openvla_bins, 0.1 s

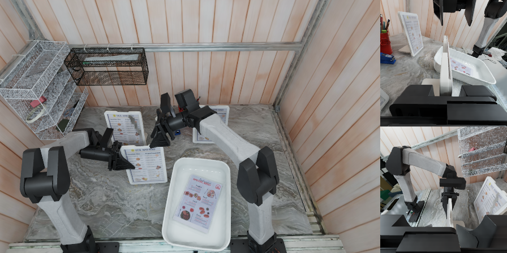R -137 54 762, -93 33 13, -9 -57 82, 55. L -241 166 857, 96 18 20, 7 56 -83, 13. Camera 877, -1 -63 -78

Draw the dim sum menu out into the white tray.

126 129 128 128 128 128 193 128 128 128 128 128 128 0
